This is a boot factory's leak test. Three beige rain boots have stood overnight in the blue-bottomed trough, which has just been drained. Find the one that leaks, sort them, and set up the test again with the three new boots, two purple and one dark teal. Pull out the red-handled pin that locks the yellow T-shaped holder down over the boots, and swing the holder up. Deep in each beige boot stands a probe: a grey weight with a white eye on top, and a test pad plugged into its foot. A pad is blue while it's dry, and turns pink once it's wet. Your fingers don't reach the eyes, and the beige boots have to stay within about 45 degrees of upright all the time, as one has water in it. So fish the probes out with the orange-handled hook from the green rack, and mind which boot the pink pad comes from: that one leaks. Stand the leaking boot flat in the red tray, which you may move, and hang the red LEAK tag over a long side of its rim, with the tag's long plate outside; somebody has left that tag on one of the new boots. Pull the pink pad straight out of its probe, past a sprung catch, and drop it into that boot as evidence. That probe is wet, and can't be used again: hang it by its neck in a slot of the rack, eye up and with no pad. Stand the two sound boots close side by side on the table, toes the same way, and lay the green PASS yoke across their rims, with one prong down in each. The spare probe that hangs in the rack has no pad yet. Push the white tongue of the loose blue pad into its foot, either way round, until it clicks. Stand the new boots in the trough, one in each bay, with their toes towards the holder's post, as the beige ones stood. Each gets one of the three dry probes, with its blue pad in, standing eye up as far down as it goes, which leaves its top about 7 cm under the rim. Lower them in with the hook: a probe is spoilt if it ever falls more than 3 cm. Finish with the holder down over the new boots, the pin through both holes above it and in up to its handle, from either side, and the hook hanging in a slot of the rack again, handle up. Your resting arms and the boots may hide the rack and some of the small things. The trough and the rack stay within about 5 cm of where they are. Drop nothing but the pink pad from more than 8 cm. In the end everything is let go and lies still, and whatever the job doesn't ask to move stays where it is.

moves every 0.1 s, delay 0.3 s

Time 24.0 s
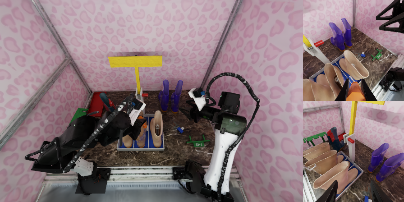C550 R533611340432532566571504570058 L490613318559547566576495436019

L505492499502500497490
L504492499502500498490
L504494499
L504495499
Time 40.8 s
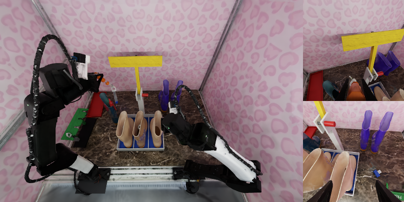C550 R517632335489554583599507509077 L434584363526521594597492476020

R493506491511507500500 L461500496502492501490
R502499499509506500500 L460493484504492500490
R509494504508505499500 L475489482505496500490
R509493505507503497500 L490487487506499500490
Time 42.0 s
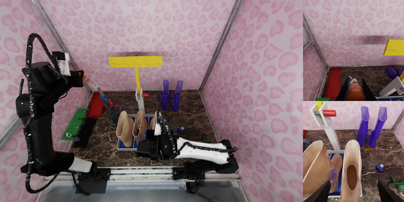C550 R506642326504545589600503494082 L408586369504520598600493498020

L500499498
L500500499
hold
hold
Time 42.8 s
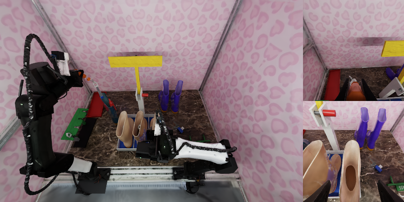C550 R506642326505545589600501494082 L409585369505518598600493496020

hold
hold
hold
hold
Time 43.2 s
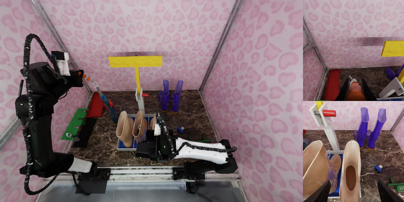C550 R506642326505545589600501494082 L409585369505518598600493496020

R490508508486493501500 L502506503
R480516516472486501500 L504510505499501499490
R482519529467486502500 L504509505
R483518535468486504500 L503502504
R483521533477488504491 L502496502
R482523531484490503491 L502495501
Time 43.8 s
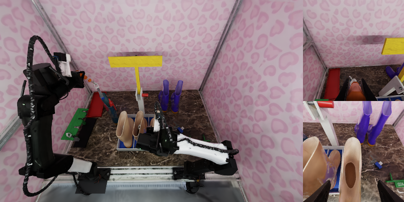C550 R506645331505557582600499495082 L410588369505520598600493496020

R486526523490492501486 L502505504498501499490
R493526520494496501491 L502514506494501500490
R496519513497497501495 L503522508491502500490
R495512508499497502500 L503528511488502499490
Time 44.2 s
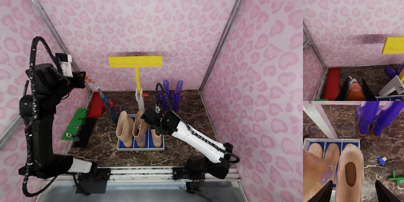C550 R506652344503575566600499497072 L410588370505520598600493496020

R492505504500497502500 L502535515485503499490
R494504503 L501539517482503498490
R495504503 L497539518482502497490
R495504503 L495538517483502497490
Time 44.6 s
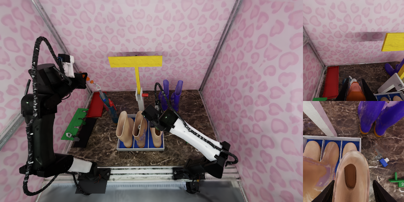C550 R506657348502578563600498499066 L411592371508525597600493494020

R496504503 L496537515485501498490
R498503502 L498535513487501499490
R499501502 L499531512488501499490
L499531511489501500490
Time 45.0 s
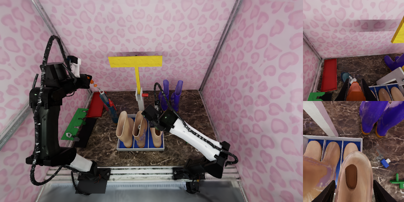C550 R505658348501578563600499500066 L410602377510539592599491493020

L498527509490500500490
L498521506492500500490
L498515504494500500490
L497513503495500500490
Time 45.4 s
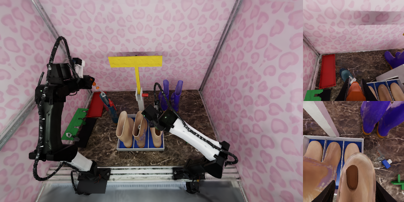C550 R504658348500578563600499501066 L411608380512545588599489492020

L497513503495500500490
L497513503495499500490
L498512503495499501490
L499510502496500501490
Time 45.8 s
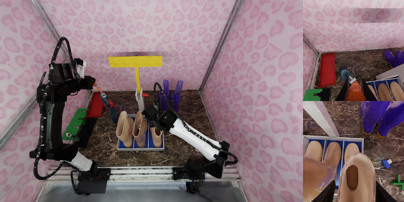C550 R504658348500578563600499501066 L411609380512547588599489492020

L499506501
hold
L499497498
L499496498
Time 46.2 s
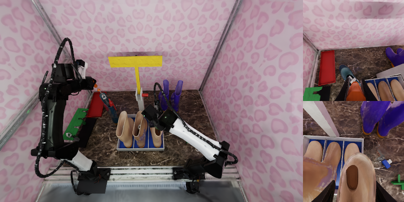C550 R504658348500578563600499501066 L410613381512551585599489493020

L499497499
L500497499
L500496499
L500497499
L500497499
L500497499
L500497499
L500497499
L500497499
L500497499
L500497499
L500497499
L500498499
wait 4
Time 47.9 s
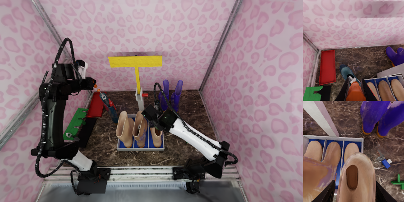C550 R504658348500578563600499501066 L410613381511551585599490493020

hold
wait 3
R500500500500500500460 L500504503499500500490
R500500500500500501460 L499508504497501500490
R500500500500500501460 L499510507
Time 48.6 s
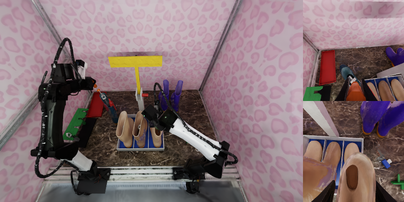C550 R504658348500578563600499501066 L410612381511551585599490493020

R499500499500500501471 L499513510
R498500499500500501476 L501524513496502501490
R499500499500500501477 L503534516495503501490
R502494496499500499477 L504540514494504501490
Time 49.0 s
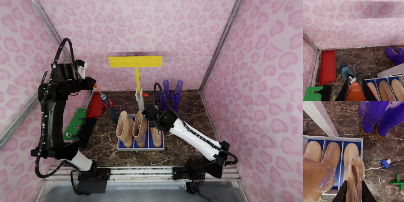C550 R505658349501578563600499500024 L410612381511551585599490493020

R506488493498500497490 L504536511495505501490
R507476492497500496490 L504530507496504500490
R509465493497500495490 L503528504496504500490
R508454496500500497490 L502517502498503500490
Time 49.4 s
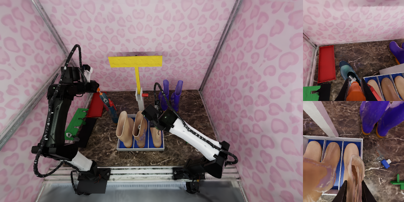C550 R505658348501578563600498500024 L410625385512558580599491492020

R506447499503501499490 L502507501
R503449502505501501490 L502500502
R498454506507501503490 L502501503503501499490
R500469506507501503490 L502506502
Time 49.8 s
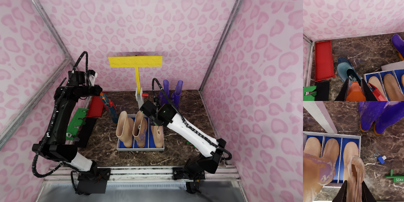C550 R505651347504582557600494501024 L411635386513563577599492490020

R501480505506501502490 L502509501
R502485503506501501490 L502510502
R502485504506501502490 L503511503502501499490
R500484505507501503490 L503518500500501499490
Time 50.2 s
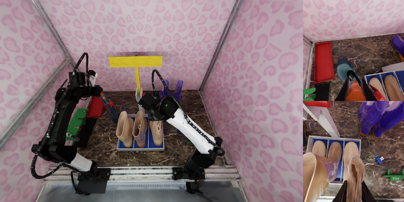C550 R504642348503581558600496501024 L411636386513561578599492490020

R499482506508501504490 L503523497498501499490
R499483506508501504490 L502516498
R499487506507501503490 L502511498
R500491505505501502490 L502507499
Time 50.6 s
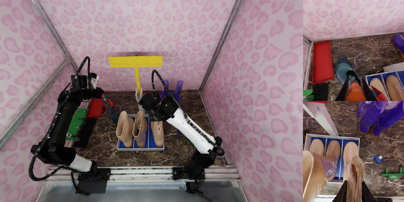C550 R505642347504582557600494501024 L411641387513561578599492490020

R500493504504501502490 L502506498
R510493502503502501490 L502506498
R520495501502503501490 L502506498
R538495501502505501490 L502506498
